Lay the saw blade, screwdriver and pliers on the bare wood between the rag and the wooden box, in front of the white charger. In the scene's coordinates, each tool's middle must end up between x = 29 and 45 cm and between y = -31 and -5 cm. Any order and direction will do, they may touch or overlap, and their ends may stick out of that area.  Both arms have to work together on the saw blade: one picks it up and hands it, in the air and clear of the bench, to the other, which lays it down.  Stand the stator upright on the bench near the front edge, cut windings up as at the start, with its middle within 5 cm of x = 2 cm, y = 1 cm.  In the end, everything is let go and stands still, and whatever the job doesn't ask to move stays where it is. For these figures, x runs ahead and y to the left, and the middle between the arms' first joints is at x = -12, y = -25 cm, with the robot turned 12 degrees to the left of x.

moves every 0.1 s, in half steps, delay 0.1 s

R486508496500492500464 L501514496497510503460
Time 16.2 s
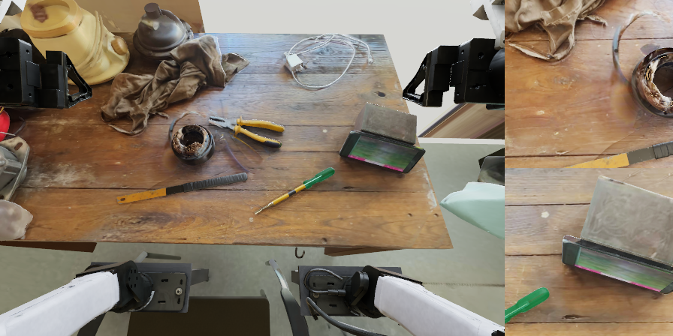C568 R566569304499588547600502498092 L429566302501588548600501496092

R470518491500482500464 L499528492493518504460
R449528485502470499484 L501548485490532509475
R429528481506458500500 L503554482491544511491
R417530476507450502500 L505556482491552511500
R415532477507448502500 L505552482493554511500
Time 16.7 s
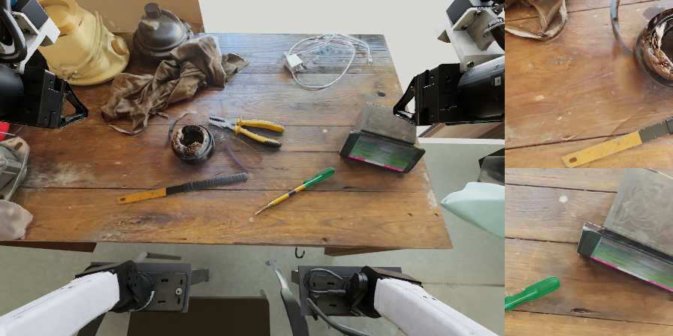C568 R560575301493589545599502511057 L429576300504592538598503482044

R438520484505462503500 L506530487499542509500
R440520484505462503500 L506530487501542508500
R432524484507458502500 L506538486499546509500
R443518485505464503500 L505528488499536504500
R441520481505464503500 L505534490497538505500
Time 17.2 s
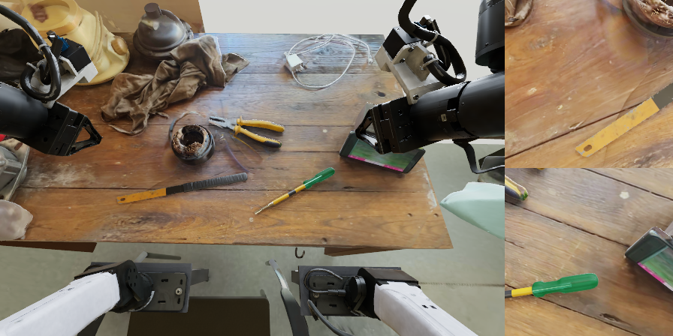C568 R547582298481589542593502536057 L429587296507596529589507456044

R433526482505458503500 L505542490496542508500
R444518482503466503500 L505532490497534505500
R441520481503464503500 L505536488496538508500
R433524482505460503500 L503544489495544510500
R444520482505466503500 L503534489496534508500
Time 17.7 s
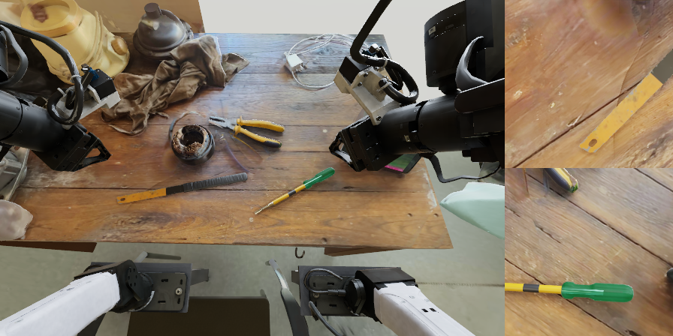C568 R537588295473589538583502555057 L429595293509597521577506437044

R443522480503464503500 L500538487494538508500
R434526479506460504500 L498546488493542511500
R446518482504466505500 L499538490494534508500
R442522477503464503500 L499542490493538511500
R434526477503460503500 L501550489491544511500
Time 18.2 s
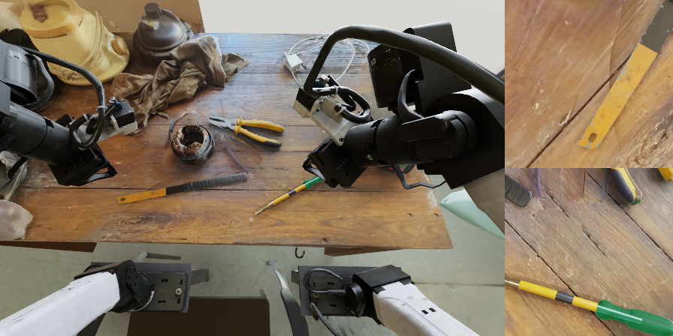C568 R526595292465588531569502572057 L429604290508599513562506421044

R447522479501466504500 L503542489492536509500
R445524480501466504500 L500546487490538509500
R434530479501460504500 L500550487490542509500
R445526480499466503500 L501542489490536507500
R460520481499474503500 L501544489490534507500
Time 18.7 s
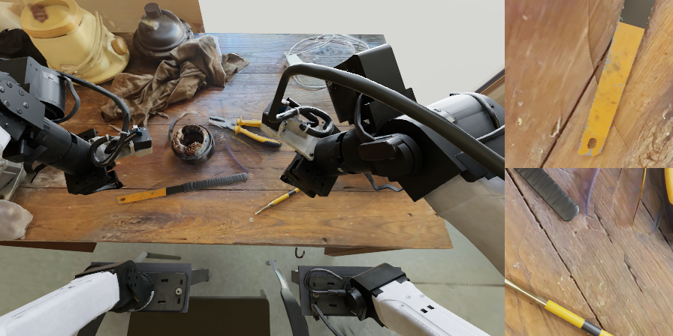C568 R515600289458588524551500586057 L429614287505600505542502409044

R469512487501480504500 L500546494494534508500
R469512487501480504500 L501550489492532509500
R475510489499484503500 L501536489494526506500
R480506492499488503500 L500530494495518504500
R485502492499492503500 L499526498499512503500
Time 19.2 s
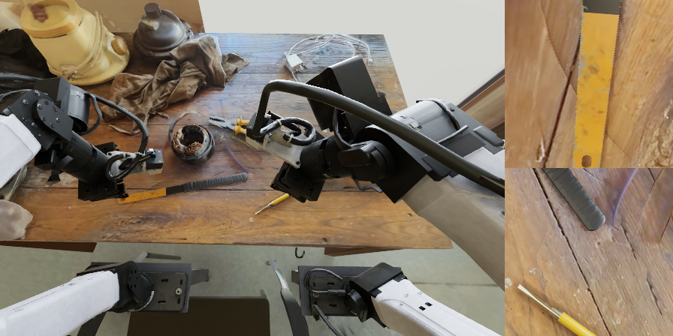C568 R511603287456588520542500591057 L429622286501600499525499403044

R487500494499492504500 L502526499498508501500
R487500494499494504500 L504522499498506501500
R489500493499494504500 L504522499
R490500495499494503500 L502522499
R490498495499494503500 L502522499
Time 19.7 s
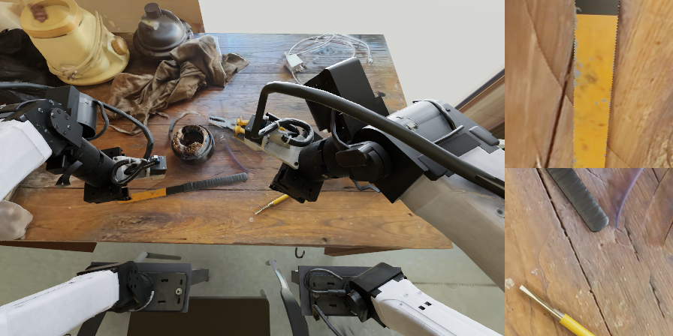C568 R511604287456588520541500591057 L429627285500600499522499402044

R490498495499494504500 L502518499
R490496495499494504500 L504510499
R490496495499494504500 L502506499
R490498495 L503504501
R490498495 L503504501
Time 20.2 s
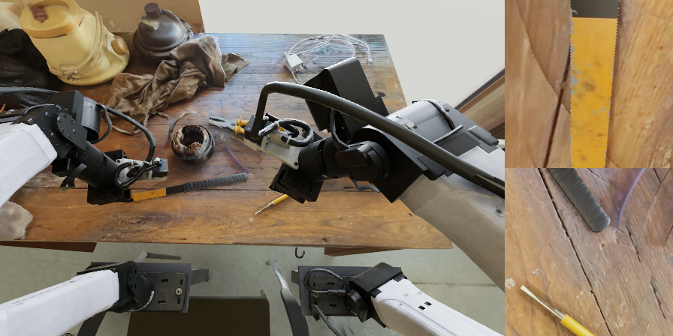C568 R510604287456588519541500591057 L429629285500600498522498402044

R490498495 L503504501
R490498495 L503504501
R490498495 L503504501
R492498496 L502504499
R493498498
R495500497
R497500499
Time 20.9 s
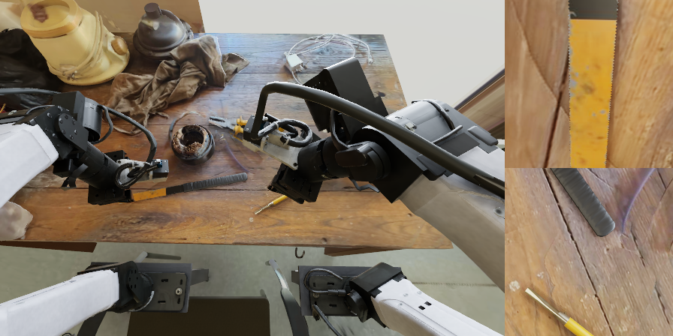C568 R510603286454587518540501592057 L429629285500600498521498402044

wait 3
L504504501500502500500
L507510502500504500500
L506512500
L506514498500504500500
L506514500
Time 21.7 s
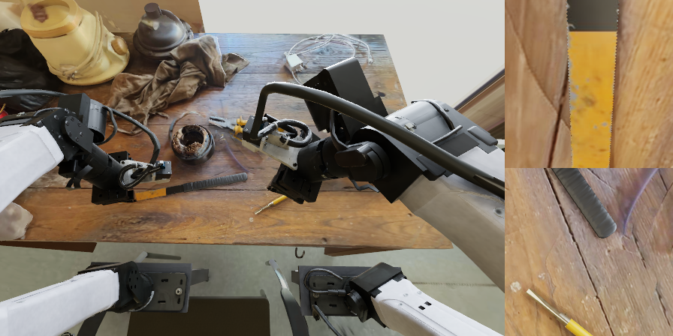C568 R509603286454587518539501592057 L430631286500600499519499402044

L506512500500504500500
L504512499
L502514499
L501514497
L501514497
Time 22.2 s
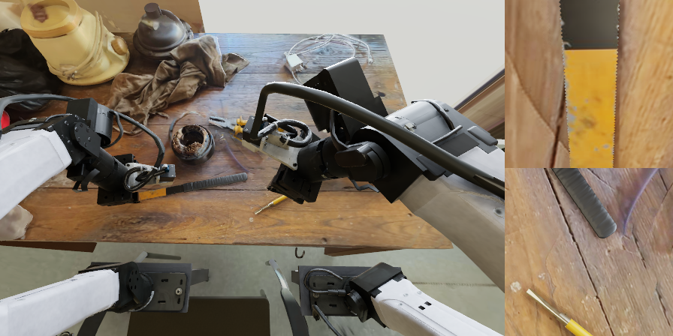C568 R509603286454587518539501592057 L431634286499600499517499401044

L499516498
L500514500
L499514498
L500514500
L499514498
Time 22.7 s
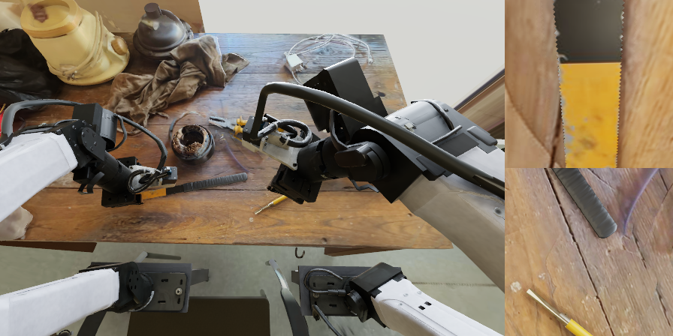C568 R509603286454587518539501592057 L431637286499600499517499401044

L499516498
L499516498
L499514498
L500500500
hold
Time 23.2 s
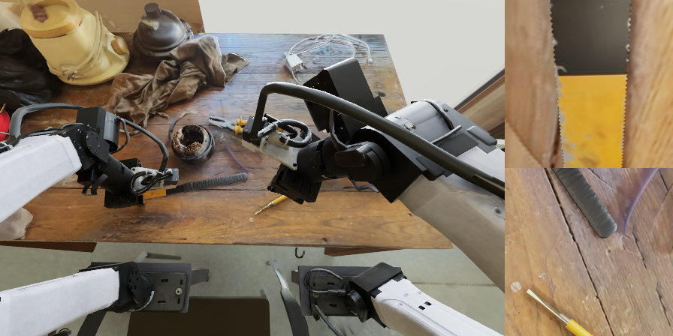C568 R509603286454587518539501592057 L431639286499600499517499401044

L500498500
L500496500
L500494500
L501492502
L499490504
L499490504
L499490504503500501460
L499490504503500501460
L499490504503500501480
L497490505502500499479
L497490505502500499479
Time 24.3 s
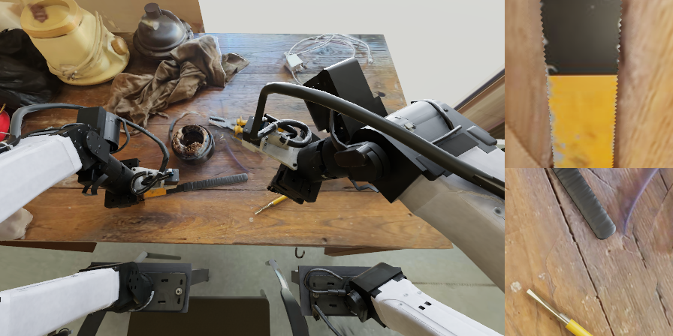C568 R509603286454587518539501592057 L431639286499600499516499401021

L497462505
L497432505
L505388528509504501490
L510360549515510501490
L526382567517522501490
L538418574515532500490
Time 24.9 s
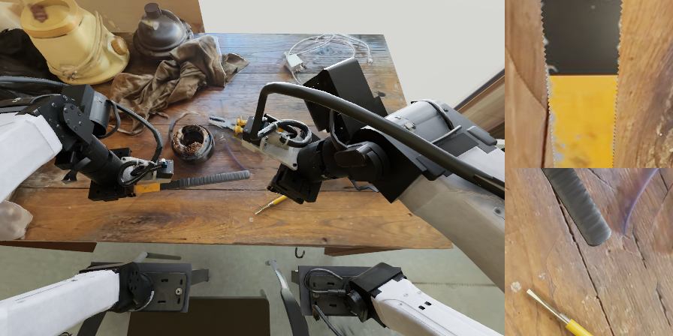C568 R509603286454587518539501592057 L432624286499600496512496401021

L537452557508530499490
L539470557502534499490
L542474560502538499490
L537478555504532499490
L534480546503530497490
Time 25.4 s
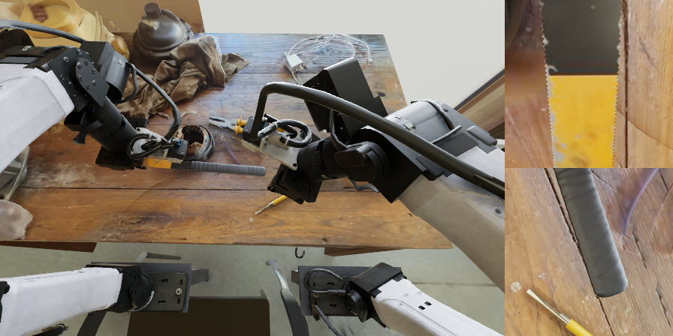C568 R509603286454587518539501592057 L441616298499600499488499401021

L531478543503526497490
L531480543503526497490
L527482538501522497490
L522484529501516497490
L519484526503514497490
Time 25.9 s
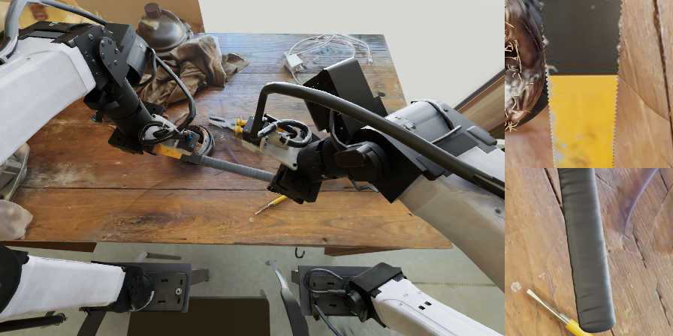C568 R509603286454587518539501592057 L447615305498600499471499404021

L516484522503512497490
L516484522501512497490
L516486522501510497490
L516486522501510497490
L513486521503508497490
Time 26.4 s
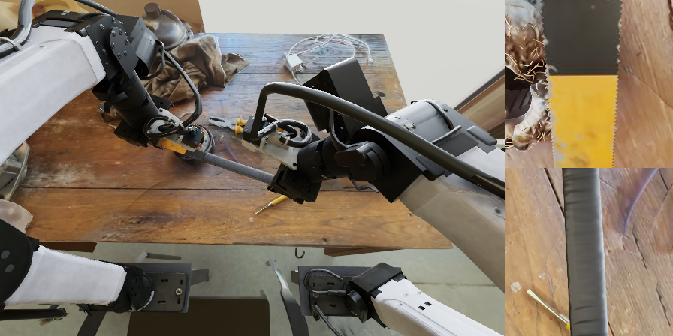C568 R509603286454587518539501592057 L449614309498600500464499407021

L509486516503506497490
L506488513
L506488511
L506488511
L506488511
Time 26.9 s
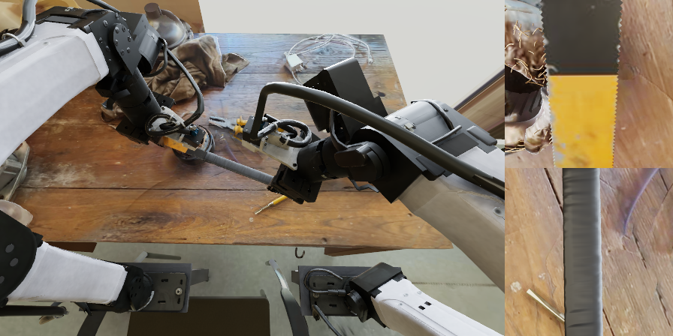C568 R509603286454587518539501592057 L450614310498600500461499408021

L506488511
L505488509
L505490509
L506492506
L506492504
L506492504
L504494505
L504492505
L504492505
L504492505
L504494505
L504494505
L503496503
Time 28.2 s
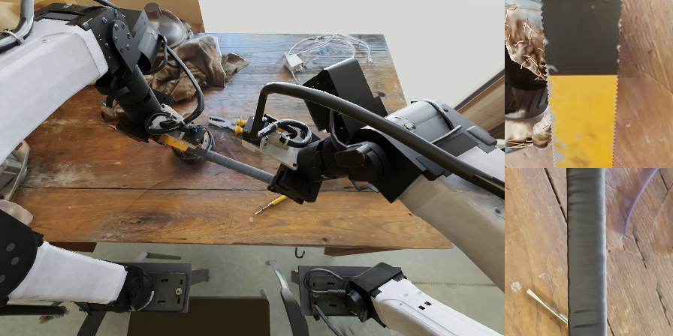C568 R509603286454587518539501592057 L450613310498600501461500408021

L503496503
L503496503
L503496503
L503496503
L503496503
L503496501
L503498501
hold
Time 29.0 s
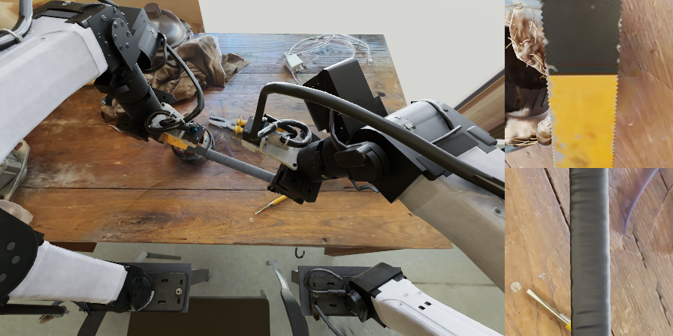C568 R509603286454587518539501592057 L450612311499600501461500408021

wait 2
R489516506500498500500
R478530511499494498500
R483532507
R489532504
R489526506
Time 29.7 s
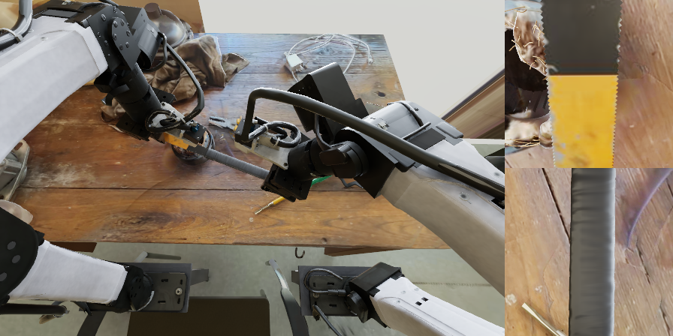C568 R506607288453587517536501593057 L451612311500600501461501408021

R489528506
R495526504499500498500
R497522503
R497518503
R497518503
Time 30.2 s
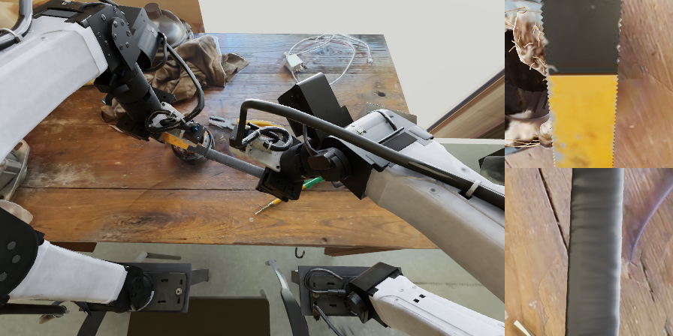C568 R504612289453586516534501594057 L451612311500600501461501408021

R497520503
R497520503499504496500
R499516503499506496500
R503510503499506496460
R508506504499506496460
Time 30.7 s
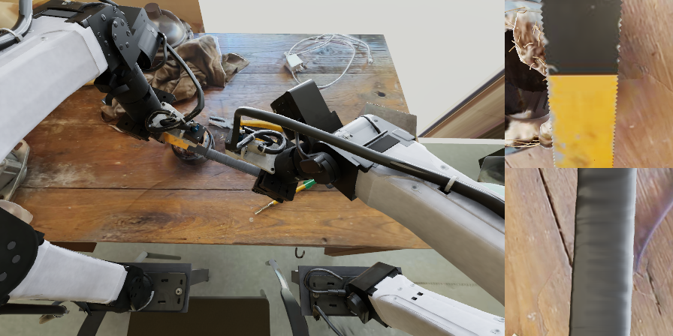C568 R502615289452586516533501594046 L451612311500600501461501408021

R508504504499506498465
R504504501499504498477
R504504501499502498478
R504504501499502498478
R504504501
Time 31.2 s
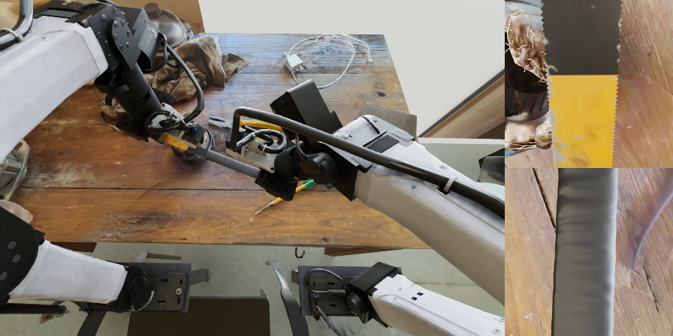C568 R502615289453587517535501594023 L451612310500600500460500408021

R504504501
R504504501
R504504501
R504504501
R504504501
R504504501
R504502501
R504502501 L500500500500500500527
R504502499 L500500500500500500527
L500500500500500500521
R501496502
R499494503
R499494503
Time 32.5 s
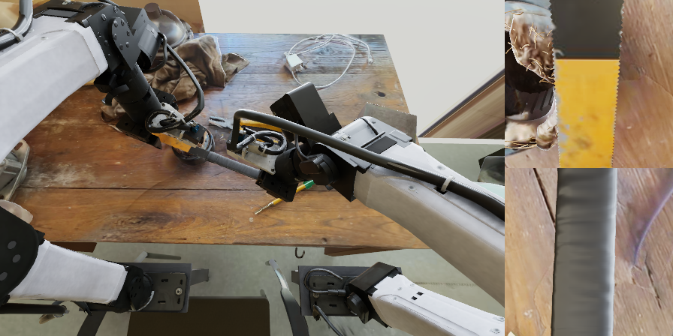C568 R503616289454587516536501593023 L451612310500600500461500408048

R499494503
R499494503 L500478500
R499494503 L500456500
R508496512501506502490 L507438515502494499540
R517496522501514502490 L514434529504486499540
R517496522501514502490 L514450531501484497518
R529500537501526502490 L524472543503476497500
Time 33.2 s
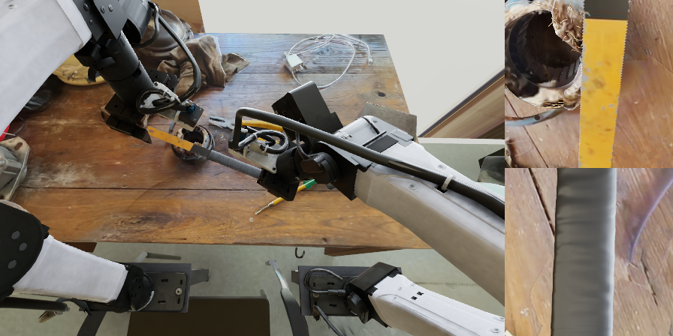C568 R504616290455587517538501593023 L452601314500600503464503407087

R539500550503536501490 L535486556503468495500
R534500542500530500490 L528496541501474496500
R539502542500534500490 L528498541501470496500
R542500552501540502490 L530494549503464495500
R554500563503548501490 L533494550503466495500
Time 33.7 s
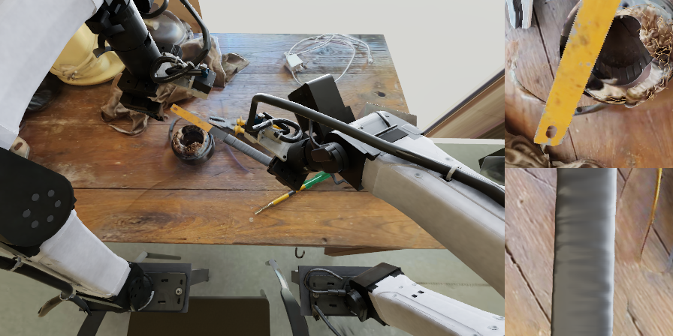C568 R510617297459587525554501584023 L457596325502600508480508402088

R556502564500550500490 L527500540499470496500
R559502565500550500490 L515504520497480499500
R557500568503550501490 L509504508497488499500
R557492572505552503490 L505506496498494501500
R557488574505552503490 L505506496
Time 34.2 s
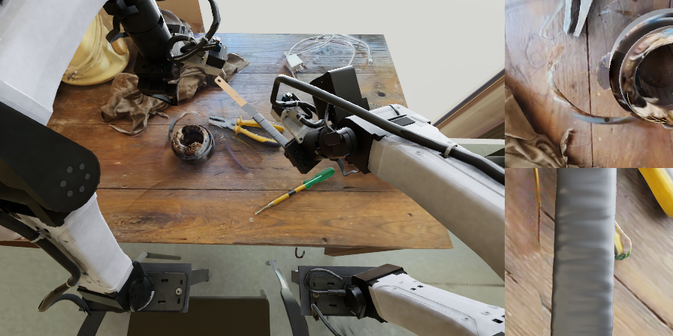C568 R521621308469588535577501564023 L460595332503599511494511401088

R549498566507546502490 L503506495
R537502564509538501490 L502506493
R529504552509528501490 L503506495
R527508538504524501490 L503506495
R519502527504518501490 L503506495
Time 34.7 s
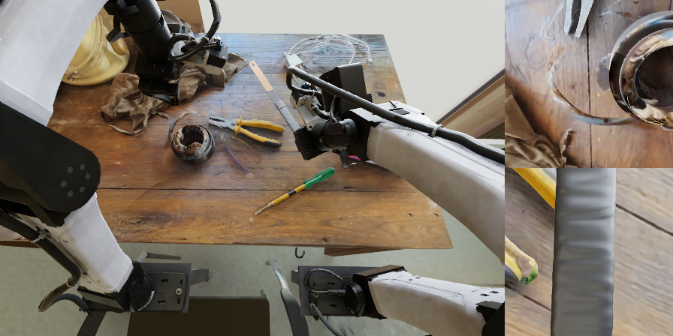C568 R529625317478588542589501545023 L460595332503599511495511401088

R514504519504512501490 L503506495
R511506515504508501490 L503506495
R511512509502508499490 L503506495
R511514507502506499490 L503506495
R509514508502506499490 L503506495
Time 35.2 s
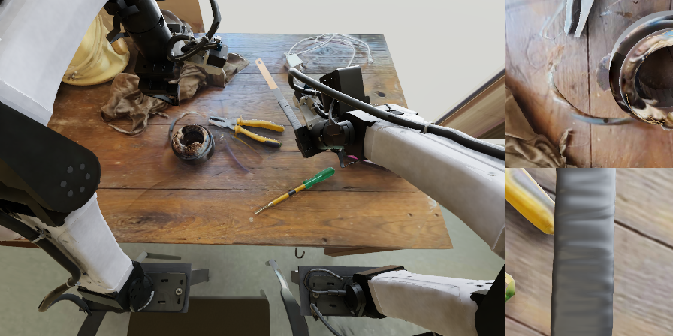C568 R530628319479588543591501541023 L460595332503599511495511401088

R509514510502506499490 L503506495
R509510510502506499490 L501506496
R509504508502506499490 L499506496
R509496508503506501490 L497506497
R507494510504504501490 L497506497
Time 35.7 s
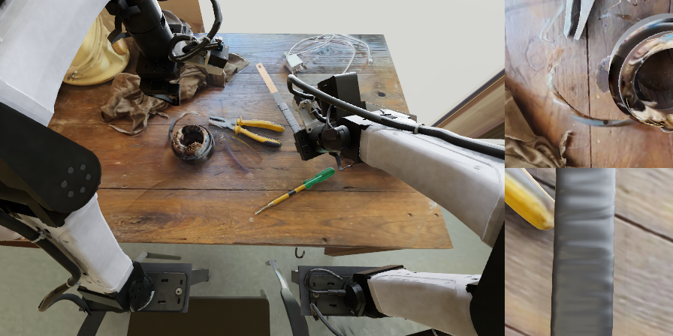C568 R530631319480588543591501541023 L461595332503599511495511401088

R507494510504504501490 L497506497
R509494510 L497506497
R509494508 L497506497
R509492510 L499506496
R509492510 L497506497
R507492510 L497506497
R507492510 L499506496
R507492510 L497506497
R507492510 L497506497
R507492510 L499506496
R507492508 L497506497
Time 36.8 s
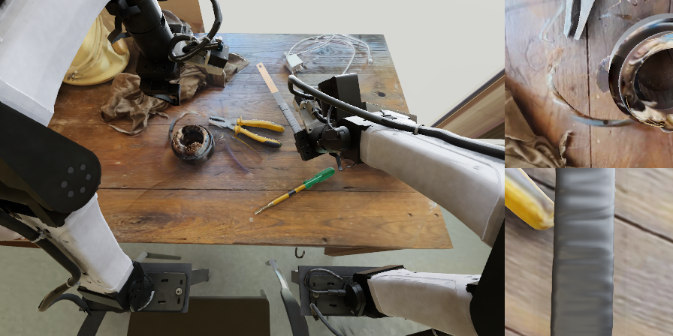C568 R530631319480588543591501540023 L461595332503599511495511401088

R504494507 L497506497
R502494506 L497506497
R501494504 L499506496
R501494504 L499506496
R501494504 L497504499
R501494504 L497504499
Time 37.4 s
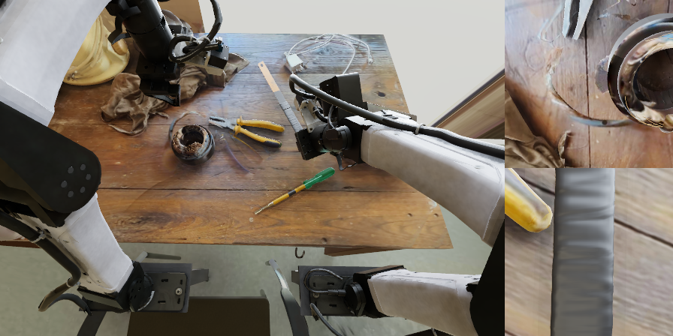C568 R531631319480588544592501540023 L461595332503599510495510401088

R501494504 L497504499
R501494504 L497504499
R501494504 L497504499
R499494504 L497504499
R499494504 L497504499
R499494504 L499504498
R499514504495500497490 L499504498
R499532504490500495490 L497504499
R497538505491500497490
R496530508
R495520510
R495524504
R496526495497500499526
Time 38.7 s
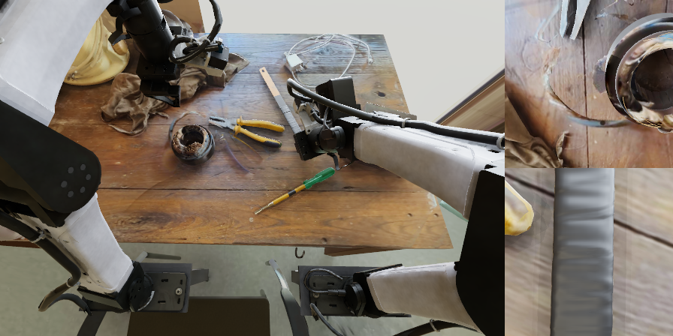C568 R531636321482589542592501539023 L461596332503599510495510401088

R499522490495500497526
R500518487493498498520
R498518488493498498500
R498518486493498498500
R498516486493498498500
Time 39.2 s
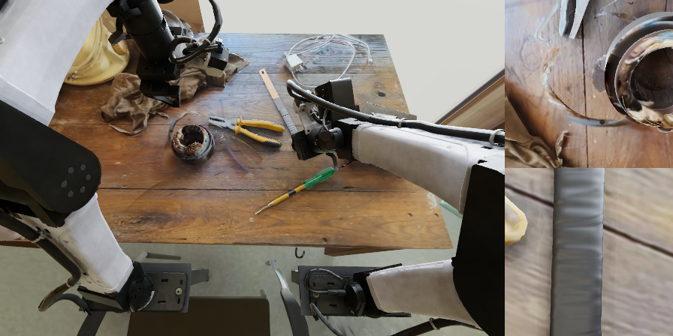C568 R531637322482588543592500538048 L461596332503600509495510401088

R498516486493498498500
R498518486493498498500
R498516488493498498500
R498490488493498498500
R498462486493498498500
R495428497499496498500
R492394515508492499500
R492384520511490501500
R491416518511490501500
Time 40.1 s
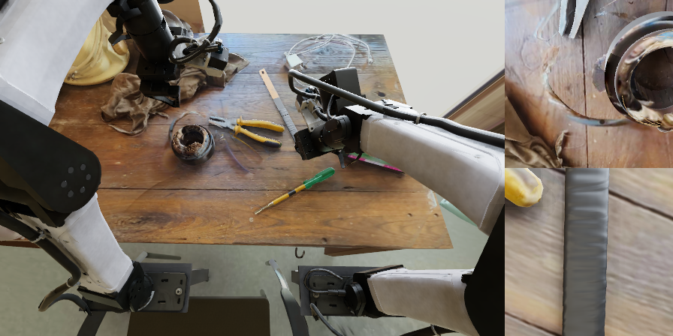C568 R532630317483592536592501538048 L461596332503600509495510401088

R494440508507476496500
R500456494501462491500
R501466491501452489500
R498470494505444490500
R495476491504442492500
